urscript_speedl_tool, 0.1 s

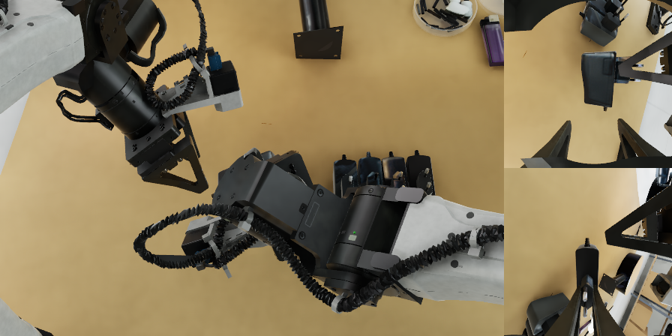R -45 594 229, -35 72 60, -32 -69 65, 14. L -130 600 256, 47 82 -33, 26 -49 -83, 62. Camera 701, -9 92 39, 100 10 0

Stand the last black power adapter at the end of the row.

speedl(in_tool([-0.008, 0.014, -0.009, 0.11, -0.02, 1.51]), a=5) # right
rq_move(255) # right
speedl(in_tool([-0.035, -0.013, -0.041, 0.14, -0.01, 0.03]), a=5) # left
rq_move(85) # left
